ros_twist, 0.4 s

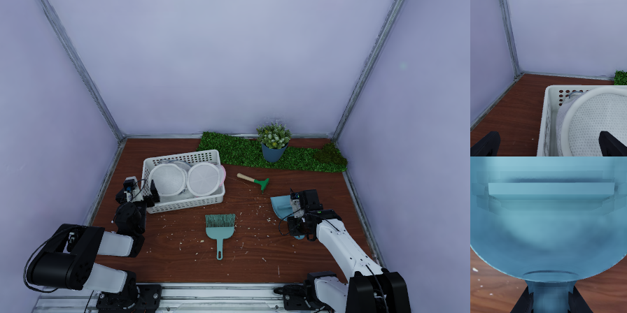R 221 -273 54, 32 6 -95, 13 -99 -2, 30. L 347 323 146, 97 22 -6, 22 -97 -3, 93. Camera -129 -53 884, 64 1 -77, 1 -100 -1

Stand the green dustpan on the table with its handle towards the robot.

right_twist: {linear: {x: -0.050, y: 0.139, z: -0.002}, angular: {x: 0.01, y: 0.00, z: -0.03}}
right_gripper: {position: 0.019}
left_twist: {linear: {x: 0.000, y: 0.000, z: 0.000}, angular: {x: 0.00, y: 0.00, z: 0.00}}
left_gripper: {position: 0.093}
